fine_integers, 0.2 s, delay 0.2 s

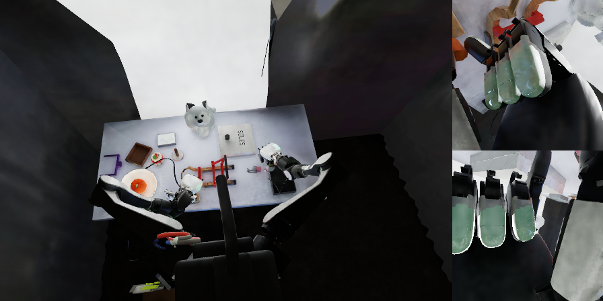R 387 -237 45, -14 55 -82, -97 -26 -1, 35, tips 30 97 69, 35 39 76, 15 70 -3, 30 67 -19, 44 66 -31. L 250 136 56, -5 3 -100, 92 -38 -6, 14, tips 9 -93 84, 7 -53 87, 16 -80 19, 36 -79 13, 54 -79 7. Camera -182 -5 1281, 48 -3 -88, -9 -100 -1
38716,-23725,4461,-21359,16405,6568,3500,3018,9663,6881,3475,3926,7630,1467,6967,-329,2980,6688,-1873,4398,6617,-3142,24985,13641,5625,-25649,-17247,398,1357,882,-9287,8396,688,-5290,8685,1601,-7951,1940,3595,-7894,1317,5397,-7947,732

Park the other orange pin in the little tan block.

38704,-23734,4433,-21352,16413,6576,4003,3028,9579,6866,3478,3969,7616,1468,6967,-329,2979,6688,-1874,4398,6617,-3142,24889,13629,3974,-25617,-17269,380,0,882,-9300,8399,688,-5288,8686,1601,-7951,1939,3595,-7894,1317,5397,-7947,731
